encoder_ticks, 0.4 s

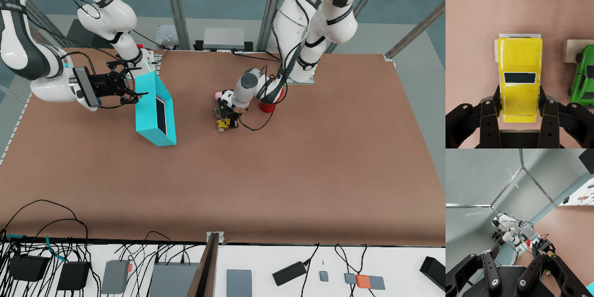R joints 3 -6 -6 -137 81 82 -88, 415 -260 419, -15 99 0, 70 11 -71, 81. L joints -47 27 -2 -126 -12 162 40, 380 67 28, 4 -19 -98, -98 -20 0, 47. Camera 840 28 931, -32 0 -95, -2 100 1
2084,1976,1985,490,2966,2982,1051,81,1508,2359,2028,617,1907,3888,2500,47

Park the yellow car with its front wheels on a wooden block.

2084,1976,1985,490,2966,2982,1051,80,1515,2362,2023,620,1912,3888,2496,7
